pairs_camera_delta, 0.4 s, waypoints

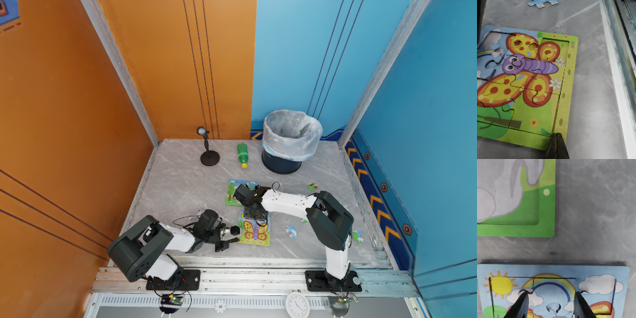R 75 258 906, 2 45 89, 99 10 -7, 38. L -9 351 850, 81 33 48, 6 77 -63, 0. Camera 897, -1 -64 -77

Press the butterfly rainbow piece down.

R: position x=+2 y=+11 z=+10 rotation rx=-1.1 ry=+0.2 rz=-0.4 grip=-10 | L: position x=-8 y=+12 z=+5 rotation rx=-2.4 ry=-2.7 rz=+1.2
